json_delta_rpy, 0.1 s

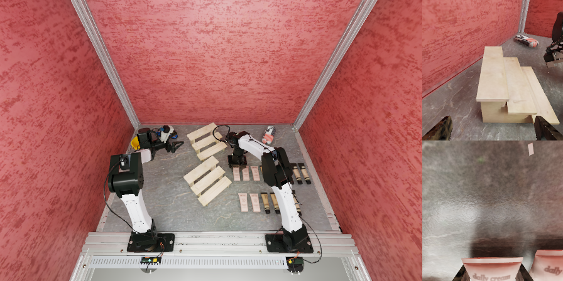R 372 -103 16, -17 0 -99, -1 -100 0, 42. L 492 226 154, 54 -81 -21, -83 -56 0, 81. Camera -120 50 894, 63 -1 -78, 0 -100 1

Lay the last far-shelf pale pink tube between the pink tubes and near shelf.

{"right": {"rotation": {"roll": -0.1, "pitch": -0.1, "yaw": 0.0}, "grip": 0.59}, "left": {"position": {"x": -0.3, "y": 0.1, "z": 1.3}, "rotation": {"roll": -0.1, "pitch": -0.3, "yaw": -0.1}, "grip": 0.87}}
